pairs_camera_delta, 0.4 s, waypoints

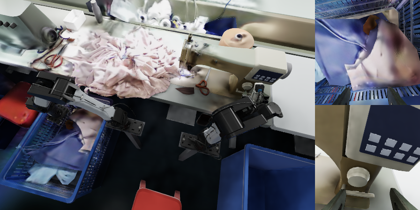R 492 -69 791, 29 -77 57, 93 9 -36, 66. L -589 80 956, -18 38 91, 40 -81 42, 54. Camera 833, 0 -42 -91

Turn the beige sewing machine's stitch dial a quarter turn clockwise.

R: position x=-6 y=-11 z=+34 rotation rx=+7.2 ry=-3.3 rz=+0.6 grip=-1 | L: position x=+0 y=+0 z=+0 rotation rx=+0.5 ry=+0.3 rz=+0.5 grip=+1
